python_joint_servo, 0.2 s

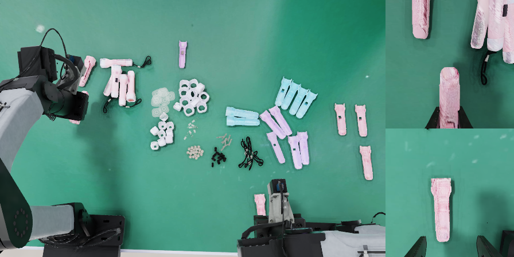R joints 97 73 36 -55 18 93, 33 -139 52, 32 0 -95, 7 -100 2, 55. L joints 10 87 51 -39 4 19, 299 350 68, 27 -2 -96, -16 -99 -2, 18. Camera 17 39 819, 30 2 -95, 3 -100 -1
right.servo_j([1.692, 1.271, 0.627, -0.962, 0.322, 1.621])
right.gripper.move(0.055)
left.servo_j([0.172, 1.512, 0.887, -0.681, 0.073, 0.328])
left.gripper.move(0.018)

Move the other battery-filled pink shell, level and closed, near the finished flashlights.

right.servo_j([1.701, 1.268, 0.640, -0.963, 0.350, 1.622])
left.servo_j([0.167, 1.626, 0.977, -0.622, 0.134, 0.393])
left.gripper.move(0.005)
